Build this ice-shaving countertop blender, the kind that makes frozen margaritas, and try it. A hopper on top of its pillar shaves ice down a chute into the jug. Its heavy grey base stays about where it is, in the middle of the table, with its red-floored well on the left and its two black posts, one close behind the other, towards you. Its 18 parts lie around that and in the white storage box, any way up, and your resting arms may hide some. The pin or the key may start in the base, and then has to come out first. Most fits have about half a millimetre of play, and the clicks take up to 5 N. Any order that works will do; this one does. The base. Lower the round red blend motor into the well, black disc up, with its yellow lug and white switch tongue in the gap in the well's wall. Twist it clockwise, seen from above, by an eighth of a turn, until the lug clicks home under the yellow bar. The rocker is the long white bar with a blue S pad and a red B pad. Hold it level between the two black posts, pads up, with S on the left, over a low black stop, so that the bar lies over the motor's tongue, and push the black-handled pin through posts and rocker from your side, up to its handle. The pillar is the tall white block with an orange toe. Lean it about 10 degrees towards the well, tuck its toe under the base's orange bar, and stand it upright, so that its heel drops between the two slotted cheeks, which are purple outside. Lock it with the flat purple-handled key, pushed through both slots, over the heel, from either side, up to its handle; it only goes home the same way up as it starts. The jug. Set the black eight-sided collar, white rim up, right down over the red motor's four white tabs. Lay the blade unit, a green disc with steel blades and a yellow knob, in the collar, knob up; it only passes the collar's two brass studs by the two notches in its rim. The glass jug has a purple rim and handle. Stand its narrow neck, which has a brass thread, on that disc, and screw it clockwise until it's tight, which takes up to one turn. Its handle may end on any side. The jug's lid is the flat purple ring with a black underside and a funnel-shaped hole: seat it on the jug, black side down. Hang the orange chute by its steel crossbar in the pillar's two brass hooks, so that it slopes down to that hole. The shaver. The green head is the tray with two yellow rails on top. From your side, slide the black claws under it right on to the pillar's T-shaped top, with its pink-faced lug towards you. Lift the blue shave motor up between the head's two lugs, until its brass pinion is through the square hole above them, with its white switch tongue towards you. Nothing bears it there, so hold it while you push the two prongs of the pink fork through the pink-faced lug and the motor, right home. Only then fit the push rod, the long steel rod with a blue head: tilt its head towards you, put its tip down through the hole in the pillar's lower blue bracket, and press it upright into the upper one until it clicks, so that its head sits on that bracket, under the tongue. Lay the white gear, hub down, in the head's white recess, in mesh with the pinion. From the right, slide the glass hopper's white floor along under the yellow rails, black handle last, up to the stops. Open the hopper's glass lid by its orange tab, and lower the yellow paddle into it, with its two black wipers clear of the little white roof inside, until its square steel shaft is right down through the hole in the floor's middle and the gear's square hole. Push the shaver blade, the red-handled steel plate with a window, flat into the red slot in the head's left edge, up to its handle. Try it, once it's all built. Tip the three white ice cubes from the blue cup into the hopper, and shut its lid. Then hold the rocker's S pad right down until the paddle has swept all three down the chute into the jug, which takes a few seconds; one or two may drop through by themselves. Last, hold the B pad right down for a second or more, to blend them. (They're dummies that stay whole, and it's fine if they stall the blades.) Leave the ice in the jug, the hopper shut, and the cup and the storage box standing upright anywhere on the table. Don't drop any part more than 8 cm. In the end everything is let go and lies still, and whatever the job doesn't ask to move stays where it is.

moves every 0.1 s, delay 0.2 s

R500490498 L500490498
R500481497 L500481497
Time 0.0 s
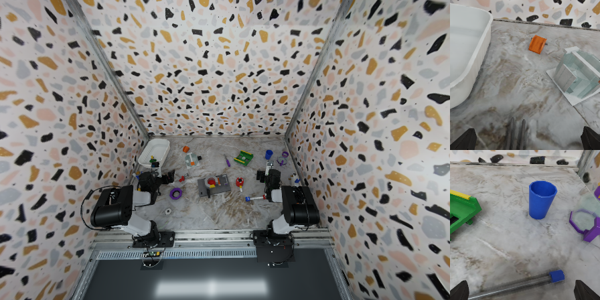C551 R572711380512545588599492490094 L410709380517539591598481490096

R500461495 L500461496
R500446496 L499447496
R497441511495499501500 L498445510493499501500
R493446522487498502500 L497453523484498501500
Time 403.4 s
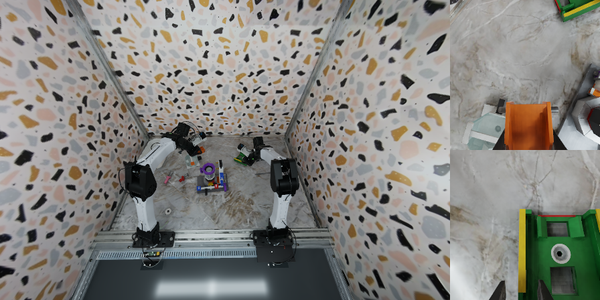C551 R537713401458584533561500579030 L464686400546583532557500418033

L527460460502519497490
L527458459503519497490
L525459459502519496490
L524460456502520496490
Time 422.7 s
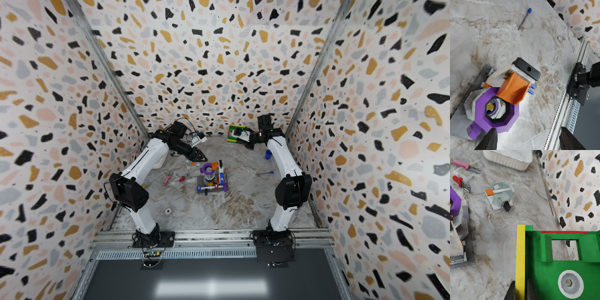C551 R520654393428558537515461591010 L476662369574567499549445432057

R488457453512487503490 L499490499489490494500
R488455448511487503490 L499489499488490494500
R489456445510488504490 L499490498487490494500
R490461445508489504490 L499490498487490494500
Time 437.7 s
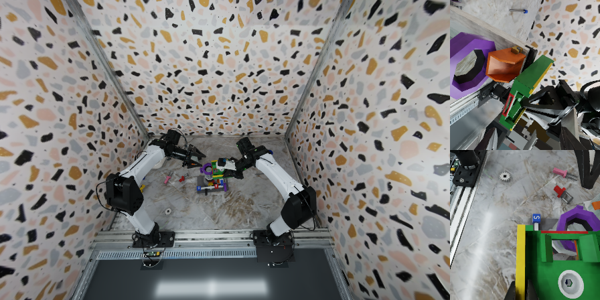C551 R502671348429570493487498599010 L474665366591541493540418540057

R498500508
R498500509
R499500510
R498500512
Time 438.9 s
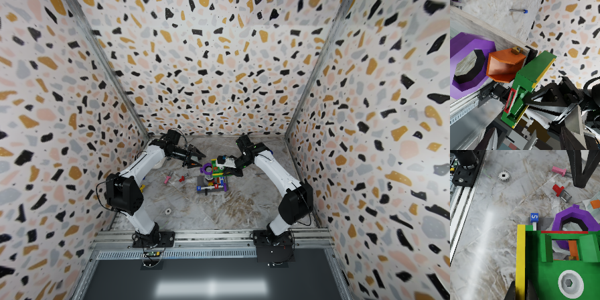C551 R502671351429570491487499599010 L474665366591541493540418540057

R500500497
R499500499
R499500500
R499500502
R498500503
R498500505
R498500507
R498500509
R497500510
R498500512
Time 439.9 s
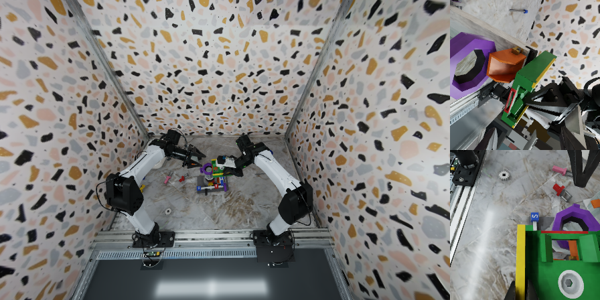C551 R502670351430571491487500599010 L474665366591541493540418540057

R498500512
R498500512
R498500511
R499500511
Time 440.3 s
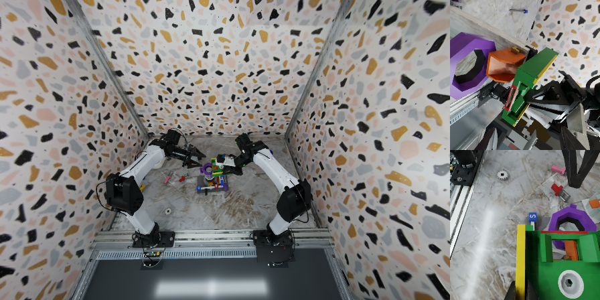C551 R501670353430571491487500599010 L474665366591541493540418540057

R499500511
R499500511
R499500512
R499500514
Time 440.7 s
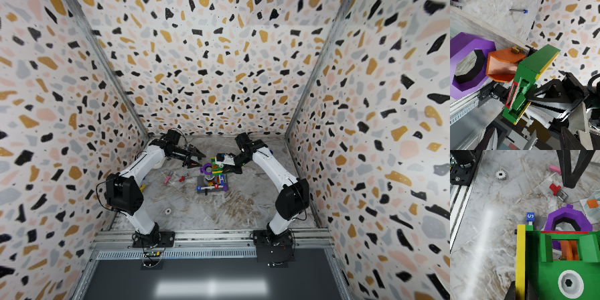C551 R501670354430571491486500599010 L474665366591541493540418540057

R498500516
R498500517
R500500500500500500491
R500500500
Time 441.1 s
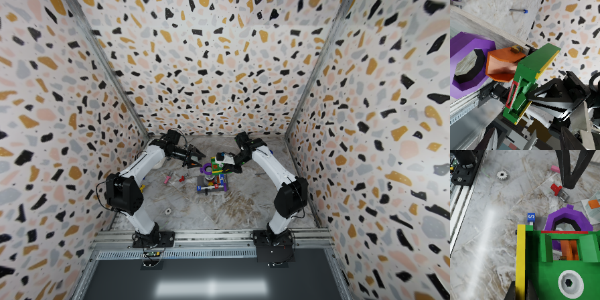C551 R501670355431571489485501599010 L474665366591541493540418540057

hold
hold
hold
R500500501500500500514
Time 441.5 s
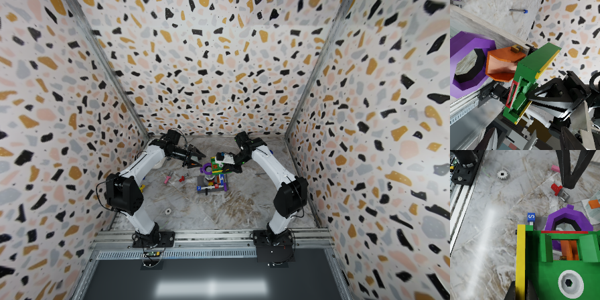C551 R501670355431571489485501599010 L474665366591541493540418540057

R500500500500500500507
hold
R499498499
R498498499
R498498499
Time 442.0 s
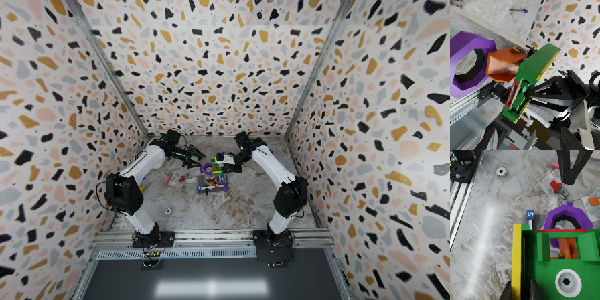C551 R501671355432573489485501599017 L474665366591541493540418540057

R498498499
R498498499
R498498499
R498498499
R498498499
R498498499
R498498499
R498498499
R498498499
R499498499
hold
R499499501
R499499502
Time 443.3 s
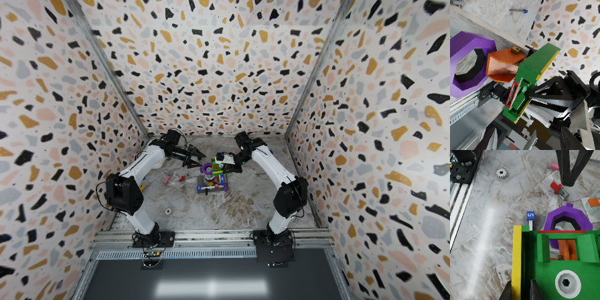C551 R501670355431572489485501599017 L474665366591541493540418540058

R499499504
R499499506
R498499508
R498500509
R498500510
R498501510
R498500511
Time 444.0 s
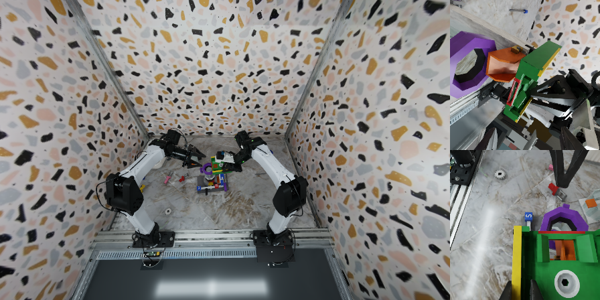C551 R501670356431571489486501599017 L474665366591541493540418540058

R498501511
R499501510
R499502509
R499502508
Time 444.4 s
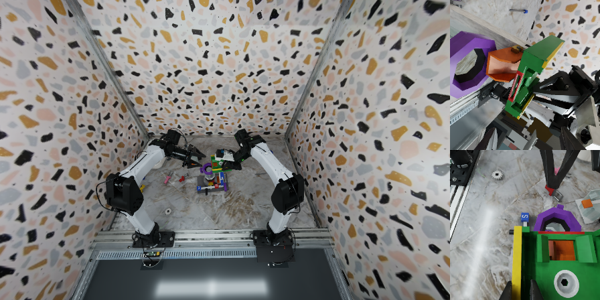C551 R500670359431571489486501599017 L474665366591541493540418540058

R499502508
R499502507
R499502507
R499502507
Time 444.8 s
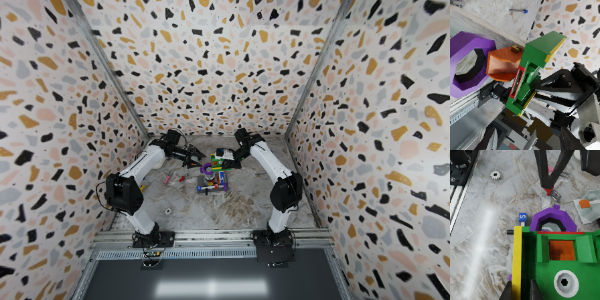C551 R500670361431571489486501599017 L474665366591541493540418540058

R499502508
R499502507
R499502507
R499502507
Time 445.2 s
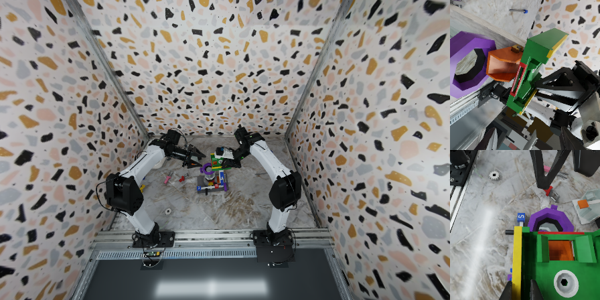C551 R500670362431571489486501599017 L474665366591541493540418540058

R499502507
R499502507
R499502507
R499502507
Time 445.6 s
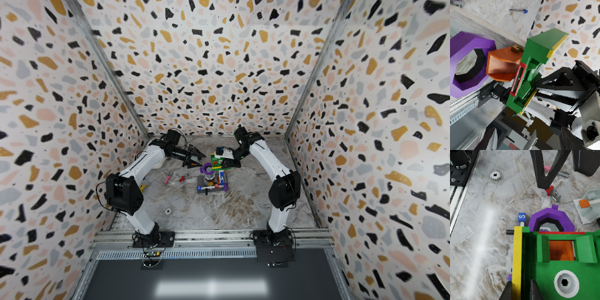C551 R500670362431571488485502599017 L474665366591541493540418540058

R500502507
R500502507
R500500500500500500500
hold
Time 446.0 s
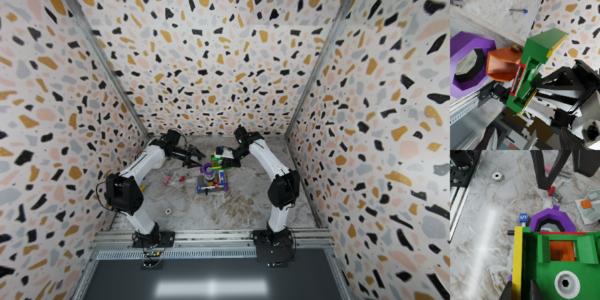C551 R500670362431571487485504599017 L474665366591541493540418540058

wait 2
R506494500 L496504505504500502500
R512489499 L491508509508499504500
R517483500 L484514515514500508500
R521479500 L477519521519500512500
R511476496 L473523524522501515500
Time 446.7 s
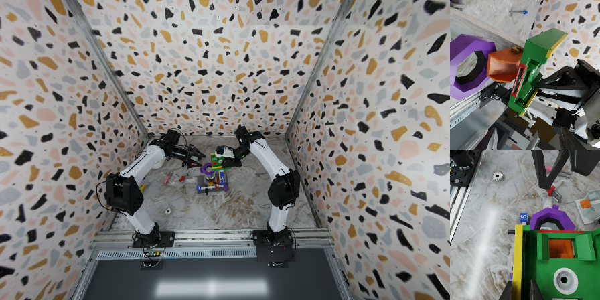C551 R501668362431571487485504599017 L474665367591542494541416536058

R500475487 L471525526523502517500
R487476472494498497504 L469527527523503518496
R480476464493499496500 L467529527522504519500
R486486469492500495500 L476523520515503515500
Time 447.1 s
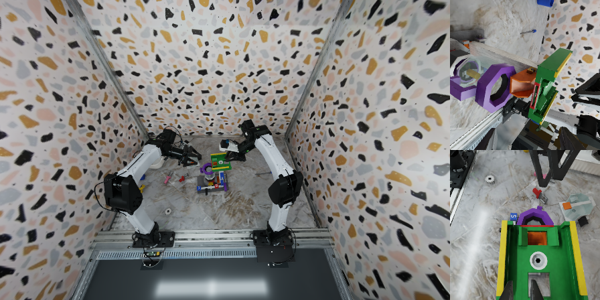C551 R504659366429570493486496599017 L466670372586552503550416519057

R492497464493503493505 L478520517513504514500
R496503457494505490505 L478519516512505514500
R497504450495506489500 L475519517513505514500
R496505449499508488505 L472521518513505516500
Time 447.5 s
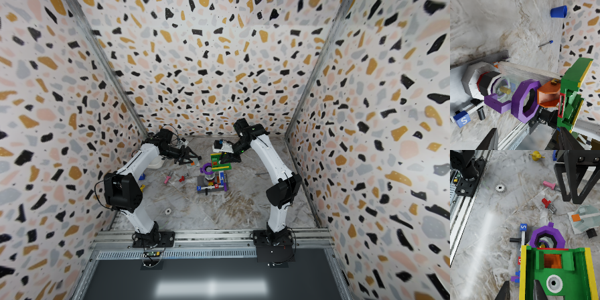C551 R498655358431571489484500599023 L459675377579561510561421503055

R499512454500512487505 L471522517513506517500
R501519463500514486500 L473520516511506516500
R501526474501518485505 L468522516512507518500
R501532483503522484505 L463523516513509520500
